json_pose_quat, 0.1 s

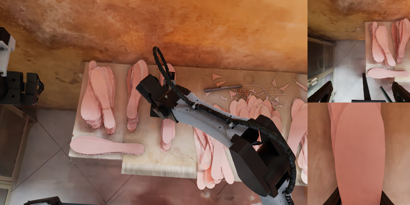R 361 9 15, 36 -3 -93, -5 -100 1, 47. L 281 353 309, 47 0 -88, -1 -100 0, 93. Camera 47 37 815, 38 2 -92, 5 -100 0
{"right": {"position": [0.361, 0.009, 0.015], "rotation": [0.012, 0.983, -0.025, 0.183], "gripper": 0.047}, "left": {"position": [0.281, 0.353, 0.309], "rotation": [0.001, -0.971, 0.003, -0.240], "gripper": 0.093}}

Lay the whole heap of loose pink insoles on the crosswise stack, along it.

{"right": {"position": [0.360, 0.011, 0.009], "rotation": [0.008, 0.983, -0.025, 0.182], "gripper": 0.004}}
